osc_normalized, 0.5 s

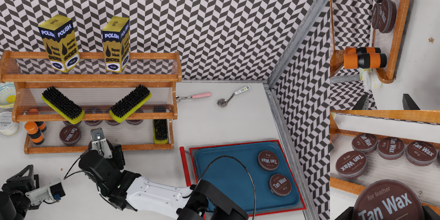R 398 106 89, 82 26 -51, 29 -96 -2, 71. L 331 297 77, 93 -6 -36, -36 -16 -92, 39. Camera 9 -3 895, 55 -11 -83, -6 -99 9

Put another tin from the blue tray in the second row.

[0.050, 0.097, -0.072, -0.002, -0.001, 0.009, -0.43, 0.000, 0.000, 0.000, 0.000, 0.000, 0.000, 0.14]
